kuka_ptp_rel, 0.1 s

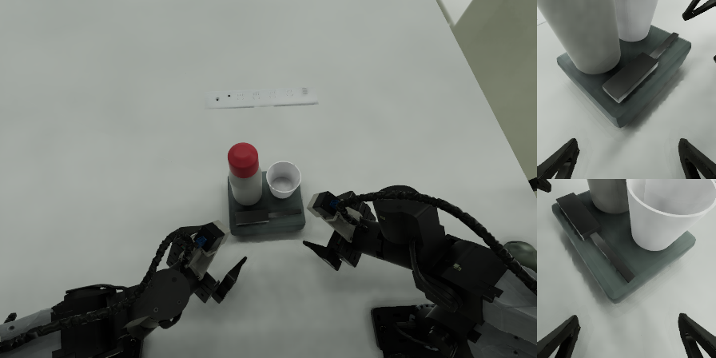R joints 36 55 13 -2 -13 -18, 190 -124 50, 44 60 -67, 84 -53 8, 93. L joints -72 69 8 25 -24 -14, 155 66 45, 63 -57 -53, -69 -73 -3, 93. Camera 54 -5 554, 43 -4 -90, -4 -100 2

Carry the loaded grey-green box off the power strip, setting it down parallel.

R: PTP_REL {A1 0.03, A2 0.29, A3 0.05, A4 0.07, A5 -0.01, A6 -0.16}
R: GRIP(93.0)
L: PTP_REL {A1 0.05, A2 -0.04, A3 0.03, A4 -0.03, A5 0.15, A6 0.00}
L: GRIP(93.2)
